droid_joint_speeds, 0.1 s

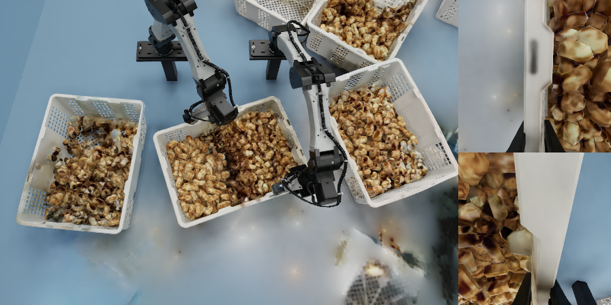R joints 35 112 59 -36 -5 106, 254 -15 154, -4 9 -100, -95 -32 1, 17. L joints 9 153 129 -61 21 79, 526 230 150, 13 -34 -93, -94 -33 -1, 17. Camera 760 9 1292, -31 1 -95, 2 100 1

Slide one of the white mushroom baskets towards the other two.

[-0.07, 0.09, 0.06, -0.07, 0.01, -0.51, 1.00, 0.22, -0.62, -1.05, 0.50, 0.02, -0.23, 1.00]
